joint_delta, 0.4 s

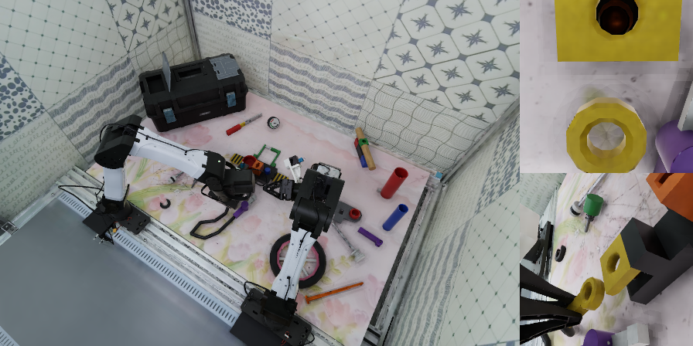R joints 9 130 84 -68 -72 -54, 321 -89 73, -29 92 -28, 52 -9 -85, 57. L joints -59 111 75 -49 -14 -61, 226 6 44, 24 2 -97, 5 -100 -1, 14. Camera -131 -339 964, 46 30 -84, 54 -84 0

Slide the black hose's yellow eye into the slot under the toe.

R500500500500500500501 L500513495528484494486
